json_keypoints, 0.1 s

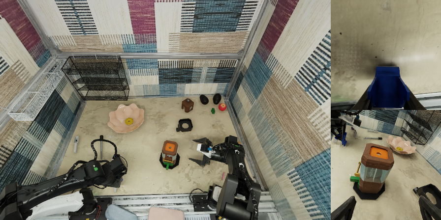R 213 -216 154, 38 89 -27, 91 -30 28, 92. L 105 188 51, 18 -3 -98, -15 -99 0, 40. Camera -132 -73 893, 64 -1 -77, -3 -100 -1
{"right": {"points": [167.5, -322.6, 186.4, 162.1, -199.2, 138.6, 263.7, -233.2, 170.3]}, "left": {"points": [83.3, 190.9, 169.1, 100.9, 158.0, 51.2, 109.7, 217.2, 51.2]}}

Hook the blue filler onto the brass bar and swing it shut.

{"right": {"points": [167.5, -322.6, 186.5, 161.8, -199.2, 138.6, 264.1, -233.3, 170.5]}, "left": {"points": [84.4, 190.0, 176.8, 102.9, 162.7, 58.9, 110.1, 210.9, 58.9]}}
